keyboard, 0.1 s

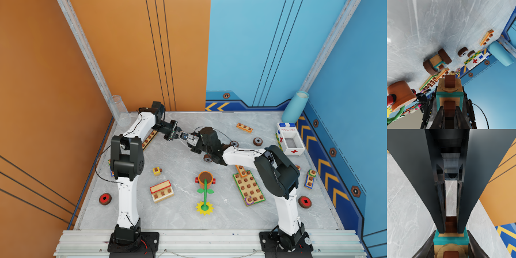R -28 748 577, -61 41 67, 40 -57 71, 31. L -51 728 575, 81 58 0, 40 -57 72, 13. Camera 871, -1 76 65, 100 1 0

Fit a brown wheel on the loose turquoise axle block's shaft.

R> f1 x31 L> f1 s1 k1 z14
